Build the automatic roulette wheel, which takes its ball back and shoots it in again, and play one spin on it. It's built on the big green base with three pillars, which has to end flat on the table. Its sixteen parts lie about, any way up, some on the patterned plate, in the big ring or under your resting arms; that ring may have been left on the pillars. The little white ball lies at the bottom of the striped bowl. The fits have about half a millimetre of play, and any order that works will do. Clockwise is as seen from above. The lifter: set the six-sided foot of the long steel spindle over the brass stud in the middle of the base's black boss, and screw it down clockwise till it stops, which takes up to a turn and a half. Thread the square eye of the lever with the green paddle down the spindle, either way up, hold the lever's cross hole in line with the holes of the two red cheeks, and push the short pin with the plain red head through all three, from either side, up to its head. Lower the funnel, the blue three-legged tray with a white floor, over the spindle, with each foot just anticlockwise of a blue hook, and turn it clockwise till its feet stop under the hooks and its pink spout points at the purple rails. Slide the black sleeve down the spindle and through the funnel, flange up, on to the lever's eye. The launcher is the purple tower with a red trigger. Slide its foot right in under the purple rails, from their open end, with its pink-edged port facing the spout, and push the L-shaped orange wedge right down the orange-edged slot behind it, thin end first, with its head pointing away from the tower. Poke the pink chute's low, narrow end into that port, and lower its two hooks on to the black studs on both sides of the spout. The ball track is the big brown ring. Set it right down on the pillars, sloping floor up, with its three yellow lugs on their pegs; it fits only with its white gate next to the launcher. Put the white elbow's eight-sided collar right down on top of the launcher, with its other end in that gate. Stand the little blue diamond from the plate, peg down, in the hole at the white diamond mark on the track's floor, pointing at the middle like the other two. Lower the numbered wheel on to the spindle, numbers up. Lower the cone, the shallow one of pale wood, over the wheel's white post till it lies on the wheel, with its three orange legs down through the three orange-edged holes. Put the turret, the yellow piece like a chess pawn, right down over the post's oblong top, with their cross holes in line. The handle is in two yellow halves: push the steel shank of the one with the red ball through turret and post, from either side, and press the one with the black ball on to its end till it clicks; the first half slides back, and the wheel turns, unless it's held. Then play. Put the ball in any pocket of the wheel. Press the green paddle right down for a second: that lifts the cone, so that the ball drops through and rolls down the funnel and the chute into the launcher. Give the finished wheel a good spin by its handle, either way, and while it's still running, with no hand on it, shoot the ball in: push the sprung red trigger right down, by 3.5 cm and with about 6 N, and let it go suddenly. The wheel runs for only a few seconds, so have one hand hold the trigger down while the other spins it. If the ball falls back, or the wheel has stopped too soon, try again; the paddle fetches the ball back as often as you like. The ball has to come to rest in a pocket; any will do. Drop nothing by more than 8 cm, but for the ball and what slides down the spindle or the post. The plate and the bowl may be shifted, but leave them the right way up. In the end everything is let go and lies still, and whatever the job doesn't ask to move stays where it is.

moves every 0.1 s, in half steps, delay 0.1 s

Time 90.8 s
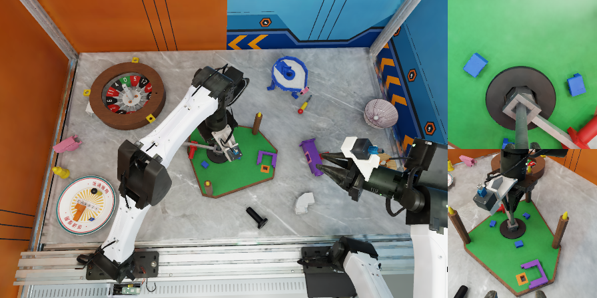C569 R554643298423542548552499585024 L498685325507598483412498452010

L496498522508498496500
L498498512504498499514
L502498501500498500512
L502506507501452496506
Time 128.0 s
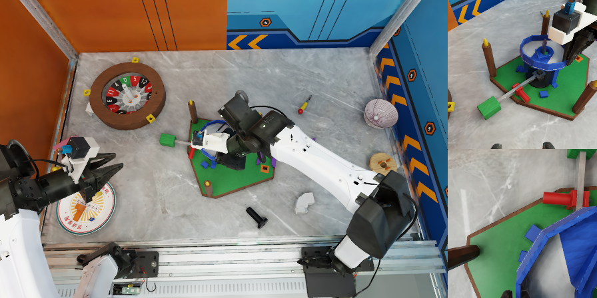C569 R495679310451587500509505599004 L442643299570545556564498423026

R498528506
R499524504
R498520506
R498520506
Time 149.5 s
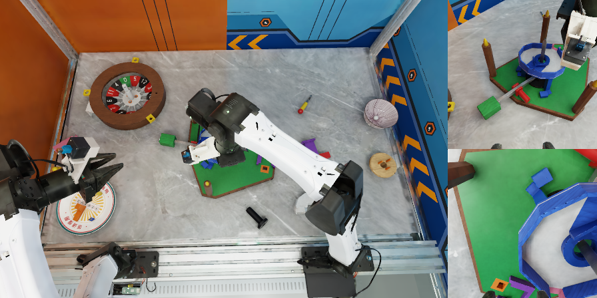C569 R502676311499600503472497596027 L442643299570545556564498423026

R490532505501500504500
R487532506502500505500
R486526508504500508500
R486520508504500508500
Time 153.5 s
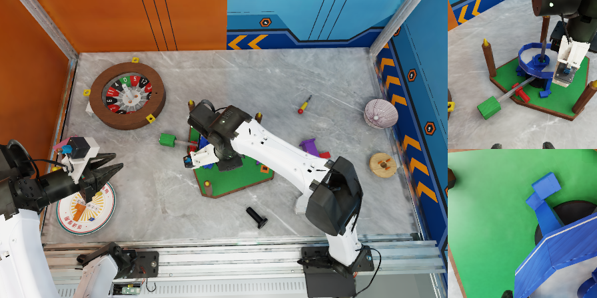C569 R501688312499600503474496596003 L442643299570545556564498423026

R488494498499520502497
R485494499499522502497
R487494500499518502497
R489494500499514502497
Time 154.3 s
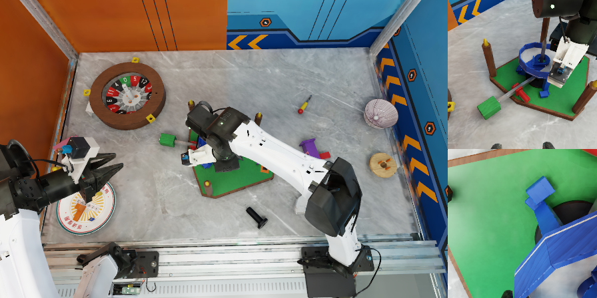C569 R500688311498600504484496599003 L442643299570545556564498423026

R495494502
R495494502
R497494501
R497494501
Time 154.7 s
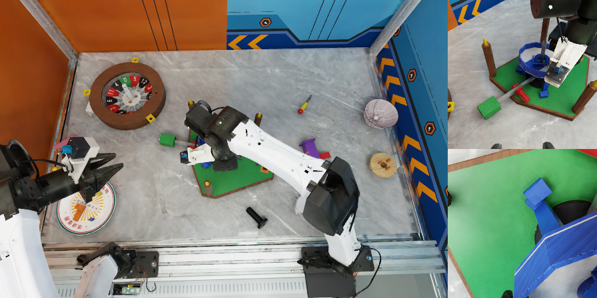C569 R500688311499600503487497599003 L442643299570545556564498423026

R497494501
R497494501
R497494501
R497496501
R497494501
R497496501
R497496501
R497496501
R497496501
R497496501
R497496501
R497496501
R497496501
R499496502
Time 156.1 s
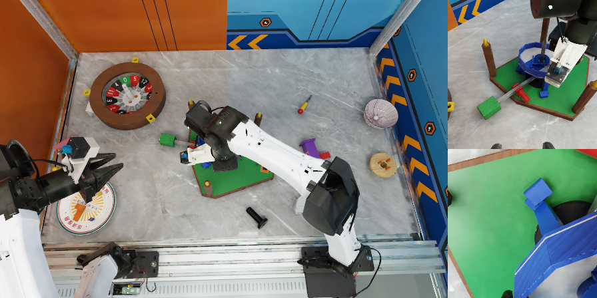C569 R500688311499600503486497599003 L442643299570545556564498423026

R497496501
R499498502
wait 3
R497500501500506500497
R496500501500510500497
R494500500500514500497
R492500499500518500497
R489500500500524500497
R487500500500526500497
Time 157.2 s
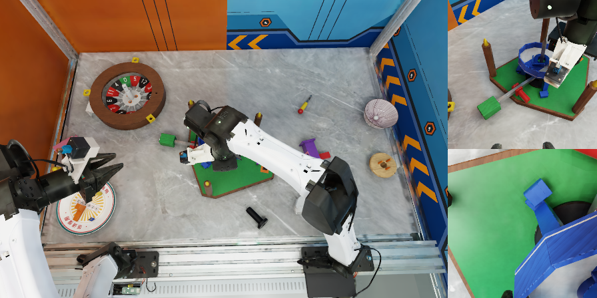C569 R499688311499600503487497599003 L442643299570545556564498423026

R489500500502524501497
R491500501502520501497
R495500502502516501497
R495500502502512501497
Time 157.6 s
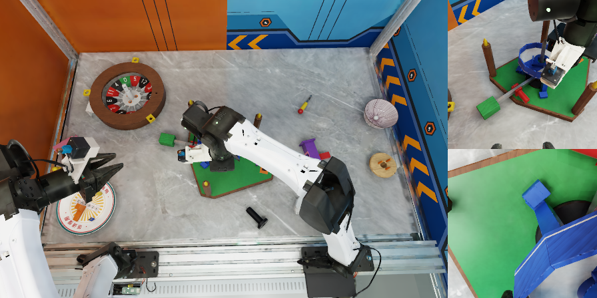C569 R498688311500600503492497600003 L442643299570545556564498423026

R497500503502512501497
R497500503502512501497
R499500504502510501497
R499500504502506501497
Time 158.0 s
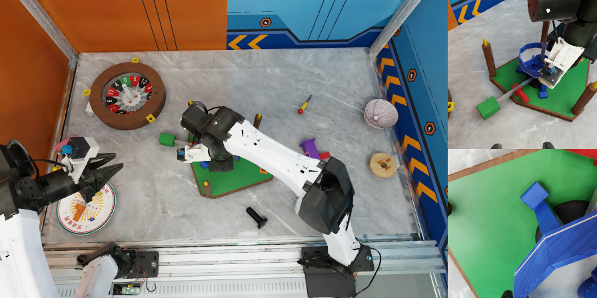C569 R498688311499600503496497600003 L442643299570545556564498423026

hold
hold
R499500502500500500514
R500500500500500500512
R501502498500498500509
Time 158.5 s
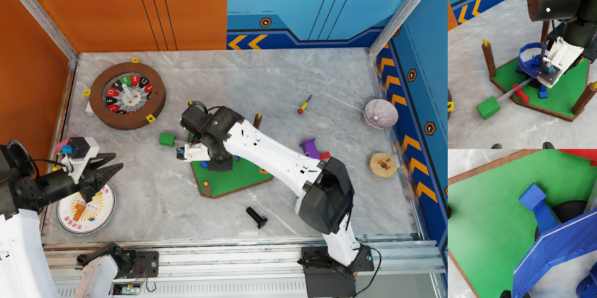C569 R497687311498600503499497600010 L442643299570545556564498423026

R511512493498496495500
R515516493496494492500
R515516493496492492500
R515516493499492491500
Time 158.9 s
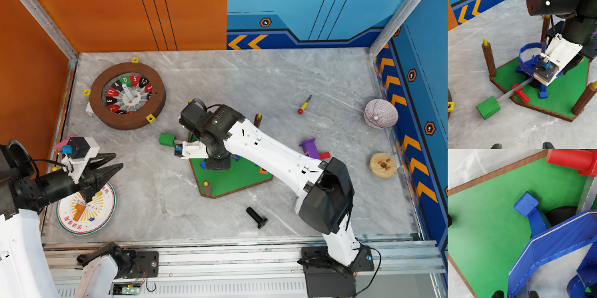C569 R496686312496600504501496600015 L442643299570545556564498423026

R515514493498492493500
R515514493498494493500
R513512494498494493500
R509506499
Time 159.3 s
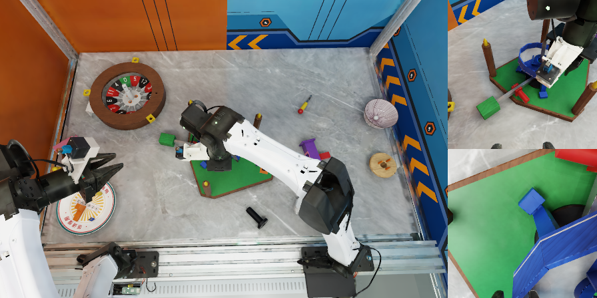C569 R497687311497600503498497600015 L442643299570545556564498423026

R506502500
R504502499
R504500499
hold
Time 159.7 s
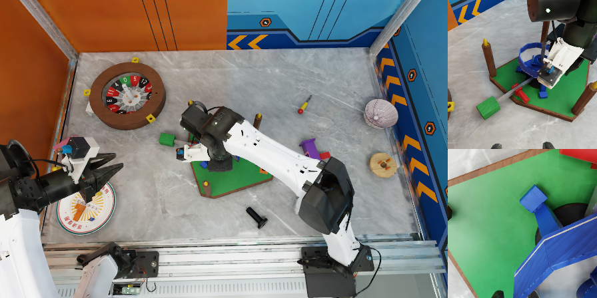C569 R497688311498600503497497600015 L442643299570545556564498423026

hold
R502490501 L512504502497508503500
R503480499501500498500 L526510505493518508500
R514458507502506501500 L553520511485536518518
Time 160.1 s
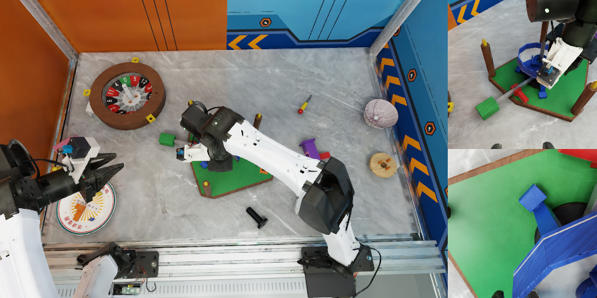C569 R498688311499600503497497600015 L443643299571545554562498421026

R524434517503512503500 L571526515483548530518
R553416541509528512500 L586534514484556539509
R581404559513542517500 L591544512484556543500
R613402569516556521500 L593546502489556547500
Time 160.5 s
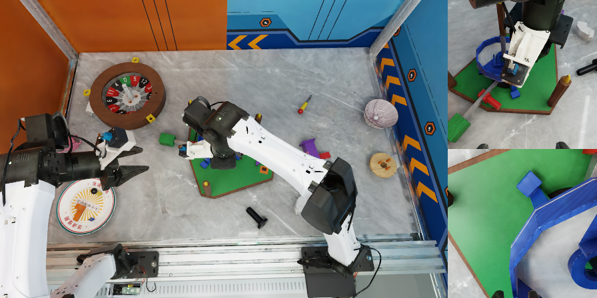C569 R501682313498600504501496600015 L458648301578557525534495406044

R627414566516564521500 L594544500496554547500
R628434553514566520500 L595546492499552549500
R625444548516566521500 L595550484504550548500
R623448541520566522500 L594552477509548546500
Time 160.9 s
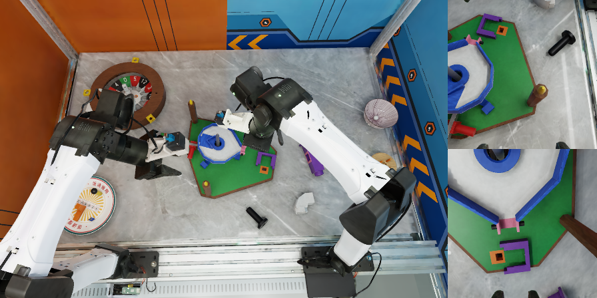C569 R524668322493599513533490594015 L478654298568573496499495400044

R625446537523566523500 L594556477511546545500
R625446526525568524500 L591566478517544540500
R626446523527570525500 L592576482520544539500
R626454512528570523500 L588586481522542534500
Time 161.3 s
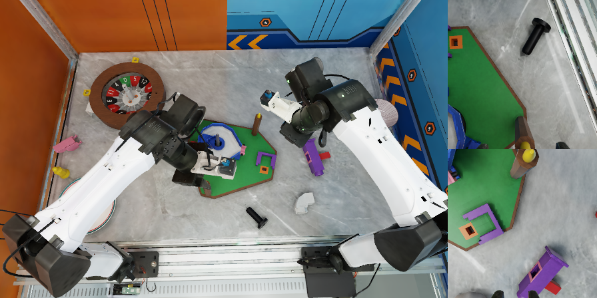C569 R547660325491596525564486576015 L496664291548585479468495405044

R624458505530570524500 L591588484526540529500
R624464494532572522500 L590590475529540525500
R622464487534572523500 L592590470530542522500
R619468477537574522500 L588586464532542518500
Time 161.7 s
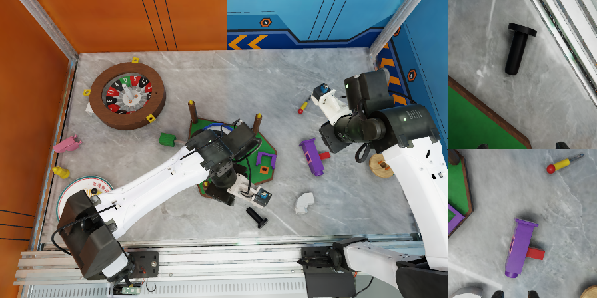C569 R569655320496592539588485546015 L512679282528593476446494416044

R616470474539574521500 L581584464531540515500
R610478466542574520500 L560564475526530511500
R608480461544576518500 L545546489523522508500
R601484458545574516500 L526522505518512502500
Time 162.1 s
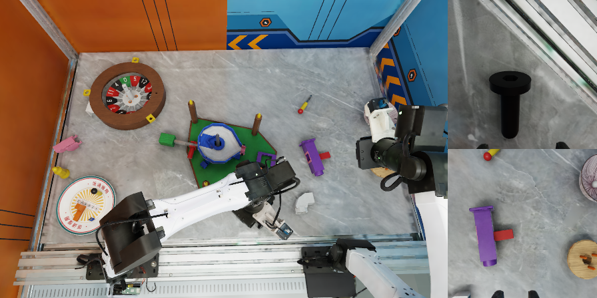C569 R589653310507585553599488506015 L524693271514597480429496430044

R594484458546572515500 L513508517515504501500
R572486473541558511500 L506502519511500500500
R553484488535544509500 L505500517508500501500
R530480511526524505500 L503500514508500501500
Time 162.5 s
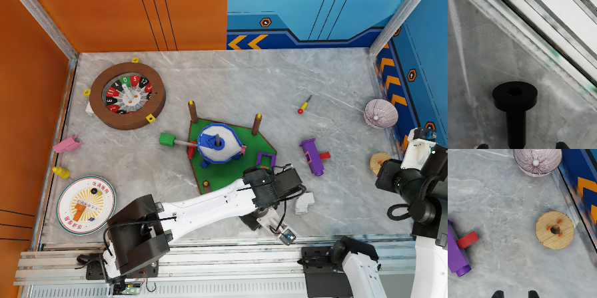C569 R602654298524576560595494469015 L526694271514598483427499432044

R521480525520514503500 L503500514508500501500
R513480528516506502500 L502502511
R512480526515504501500 L502502507
R512480526515504501500 L501502504
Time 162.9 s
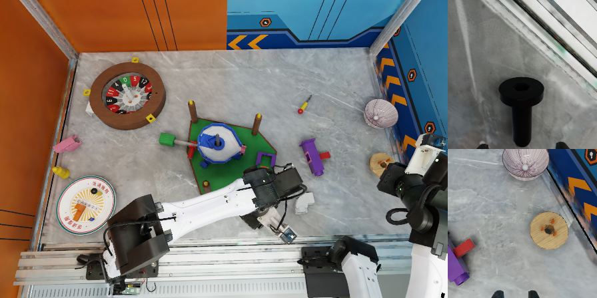C569 R604654297527573562593497463015 L527694273514598486427501432044

R510480525515504501500
R509482522513502500500
R506488517508502501500
R504492512
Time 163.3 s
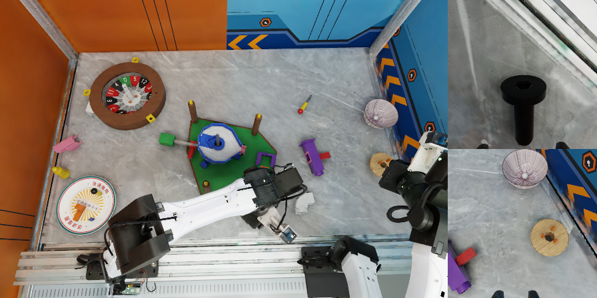C569 R605652299528571565592499461015 L527694273513598487427501432044

R502494507
R499496502
R498496499
R499496497
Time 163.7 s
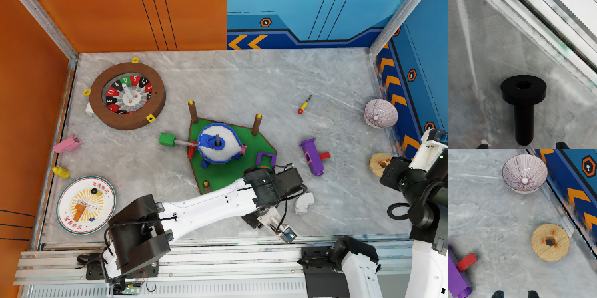C569 R605652300528570566592500461015 L527694273513598487427501432044

R499496497
R499496497
R499496497
R501496498
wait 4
L501506498
L501512498
L501522496
L498532493
L495542490
L493548489496498505500
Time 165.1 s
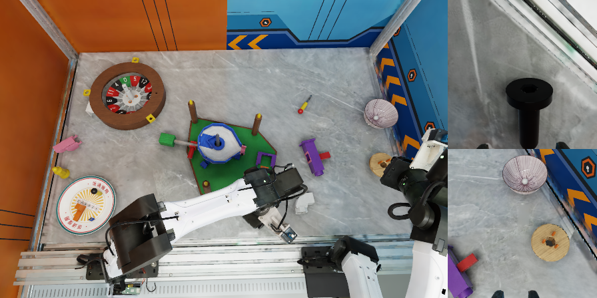C569 R605652300528570566592500461015 L528696274515598488427502432044

L495546490
L495540490
L495534490
L495528490
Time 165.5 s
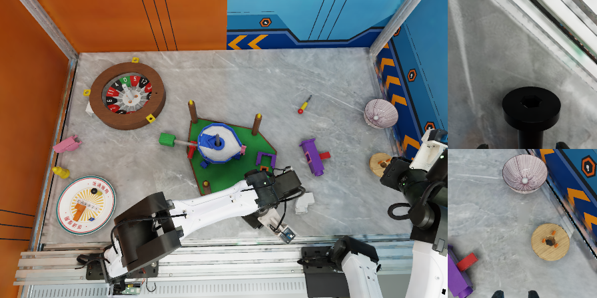C569 R605652300528570566592500461015 L528702274514598487427502432044

L493528489
L492530486
L492530486
L492526486
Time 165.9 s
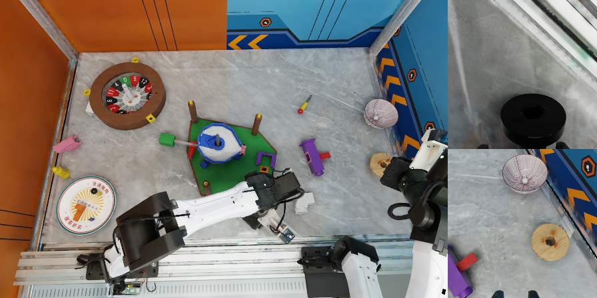C569 R605652300528570566592500461015 L528704273514598488427502432044

L491520488
L491514490
L489512490
L489512490
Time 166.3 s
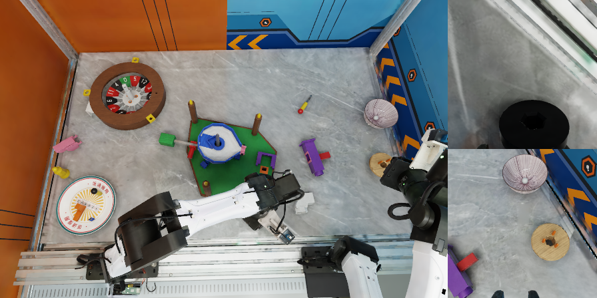C569 R605652300528570566592500461015 L529706273514598488426502432044

L489512490
L489510490
L492506493
L497502497
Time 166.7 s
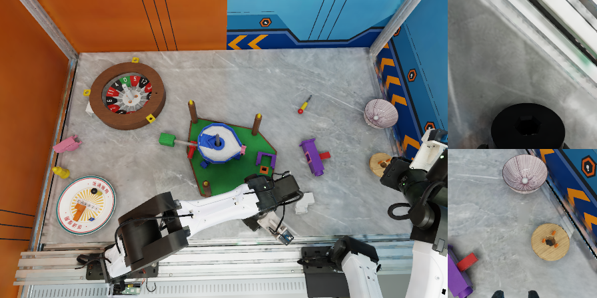C569 R605652300528570566592500461015 L528707272513598487427501432044

L501500498
hold
L501498498499500497460
L500498500501500498460
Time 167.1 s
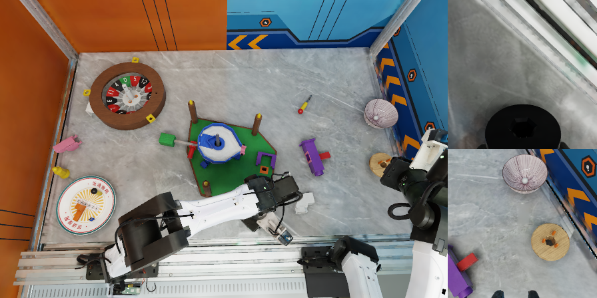C569 R605652300528570566592500461015 L527707272513598487427500431033

L500498500500500500479
L498500499500500500481
L500498500500500500481
L500498500500500500481
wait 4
R486502503500488500500 L498492499
R474502507497478501500 L497484497
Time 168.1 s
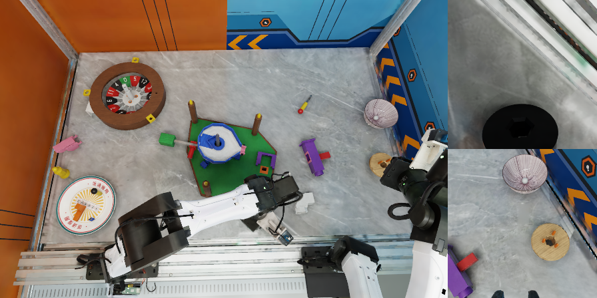C569 R605652300528570566592500461015 L527707272513598487427500431020

R441506515499452504500 L499462504499496497490
R411510521498430506500 L498442510497492497490
R384508521502408507500 L507422532494478483490
R365506519503396510500 L522404555491464465490
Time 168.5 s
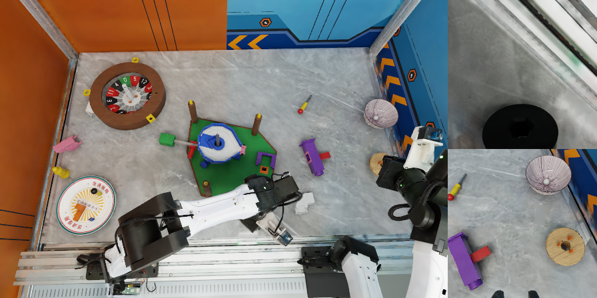C569 R599652302514570570598500480015 L527706271512598485428498430020

R360500511509392512500 L527392589488446447490
R354494502514388514500 L530388605485436435490
R355480490524390517500 L526390610483436430490
R354470479531390520500 L524386609484438426490
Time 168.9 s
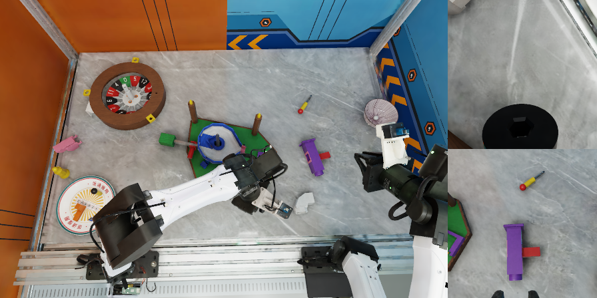C569 R581651305477567570596504528015 L526695284535593484451504413020

R363460467537394522500 L518374609486444422490
R372456460538398524500 L510360608489448419490
R397460460532418524500 L496344605492454416490
R418464464525434524500 L482336602497458416490
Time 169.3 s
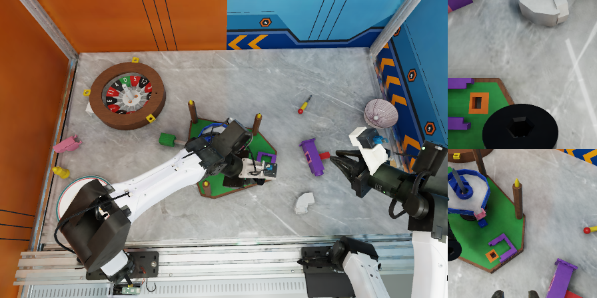C569 R563646302441553560572500570015 L523684300564577493484504401020

R444474471517458519500 L467334597499464415490
R464484476509472516500 L457334595504468414490
R475492482502484511500 L444348590509476410490
R480496484498488510500 L432358586515482407490
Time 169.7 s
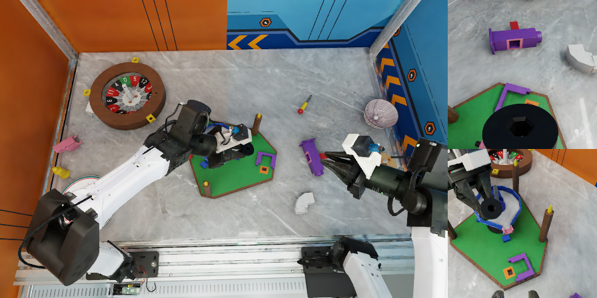C569 R557643300428545553557495582015 L514669315586550508510497401020

R484498486497490509500 L429380566521490414490
R485500488496490511500 L429390549529496421490
R487500489497492509500 L455414524532504441490
R490502492495496507500 L472440511532506459490
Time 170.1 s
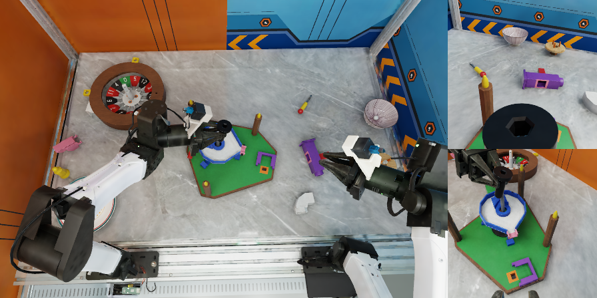C569 R556642299425543551555495584015 L502661325597517518521488403020

R496506494494498504500 L483454511530502475490
R499508497 L488460510530500483490
R501508498 L491462514526496488490
R502508501 L491466514522496491490
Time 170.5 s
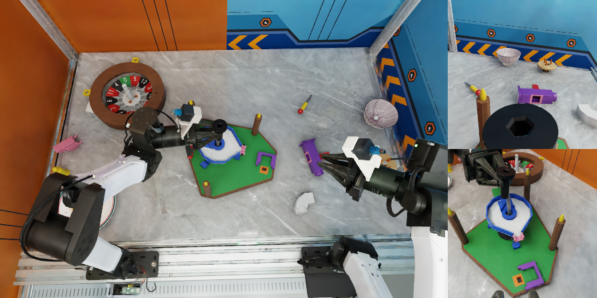C569 R554642298423541549553498585015 L500660325599505515516490402020

R502506501 L493472512519494494490
R502506501 L493474512517494495490
R502506501 L493476512517494495490
R502506501 L493476512517494495490
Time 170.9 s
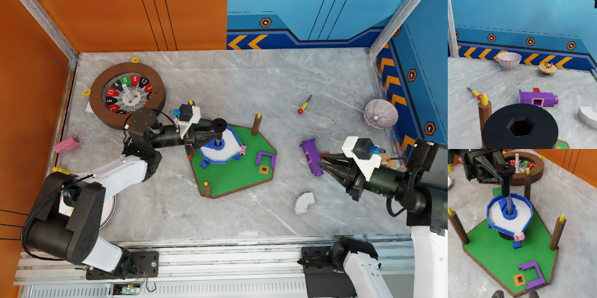C569 R554642298423541549553498585015 L500659325599503515515493401020

R502504501 L493478512515496495490
L494484511511496498490
L497490508507496498490
L501494504
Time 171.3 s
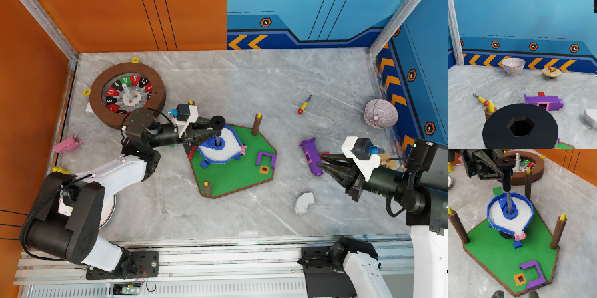C569 R554642298423542549553499585015 L499657326599501516517498401020

L501496504
hold
hold
hold
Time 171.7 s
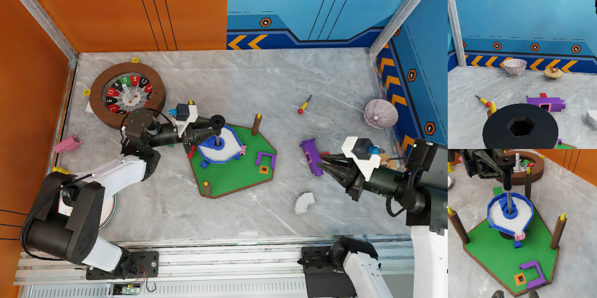C569 R554642298423542549553499585015 L499656326598500517517499402020

L500502500502500501508
L500508500
L500510500
L498514499501500503500
L498514499
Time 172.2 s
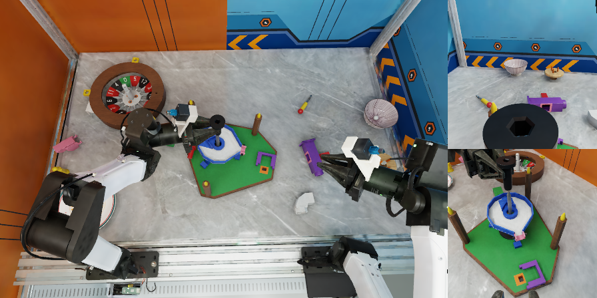C569 R554642298423542549553499585015 L499656326598500517517500402020

L499512497
L499514497
L498514499
L498518499
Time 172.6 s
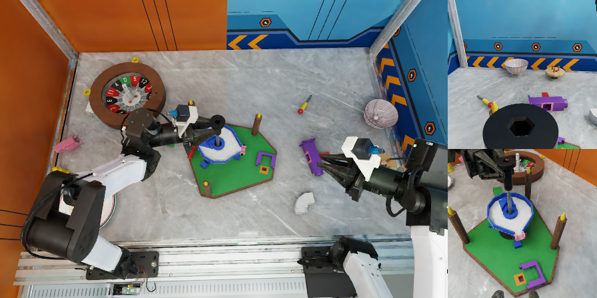C569 R554642298423542549553499585015 L499657326598500517517501402020

L499522497
L499524497
L499524497
L497522497
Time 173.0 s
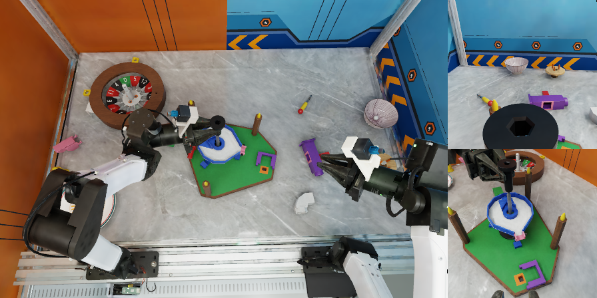C569 R554642298423542549553499585015 L499658327598501517517501402020

L498520495
L498516495
L498514495
L497512497
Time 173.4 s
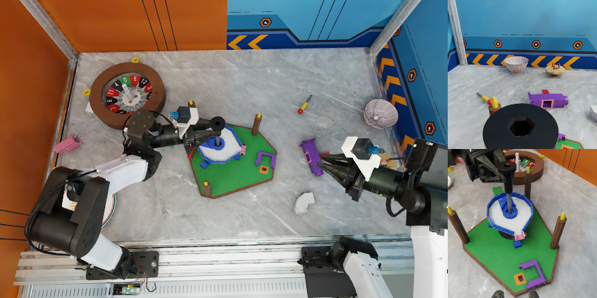C569 R554642298423542549553499585015 L499659327598501517517501402020

L498512495
L498514495
L499512497
L498506499
